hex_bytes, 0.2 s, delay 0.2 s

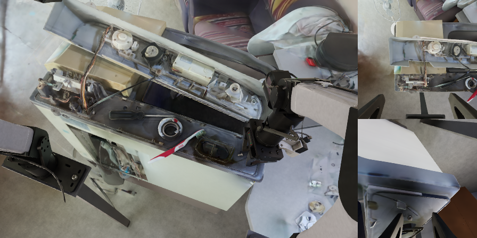R 181 683 239, -26 95 -17, 4 -16 -99, 41. L -279 379 477, 17 88 44, 94 0 -35, 92. Camera 705, 0 89 45, 100 0 0

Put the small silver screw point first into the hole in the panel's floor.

800800800800800800A9E800800800800800800000
